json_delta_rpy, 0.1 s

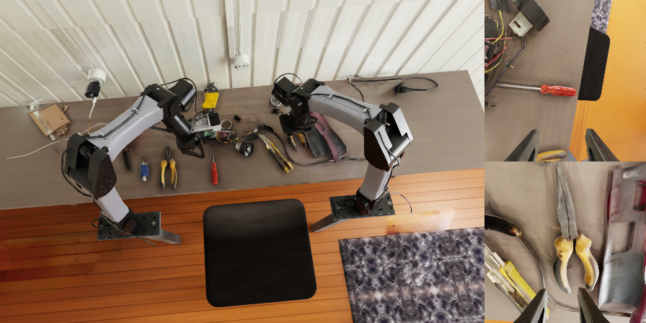R 268 -190 65, 0 -1 -100, 17 -99 1, 32. L 202 130 132, -36 -40 -84, -88 -16 45, 47. Camera -148 14 1011, 32 -2 -95, -8 -100 -1

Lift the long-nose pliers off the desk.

{"left": {"position": {"x": 2.6, "y": -0.5, "z": 2.4}, "rotation": {"roll": -1.3, "pitch": 2.1, "yaw": 3.2}, "grip": 0.58}}
